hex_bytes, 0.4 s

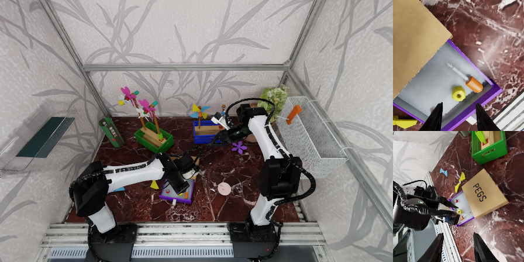R 75 610 443, -81 58 -5, 42 65 64, 37. L -75 797 317, 15 99 6, 59 -4 -81, 38. Camera 878, 0 76 65, 100 0 0

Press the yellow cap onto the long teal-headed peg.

80080080080080080097C7E78268478197DC82293B
